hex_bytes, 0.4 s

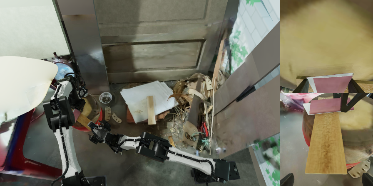R -296 1074 272, -73 46 51, 56 -3 83, 94. L -413 1049 389, -8 97 -25, 92 -2 -39, 55. Camera 1307, -2 90 43, 100 2 0

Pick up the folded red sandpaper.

7AD7FD8377E58087E8000800800800800800800D7F
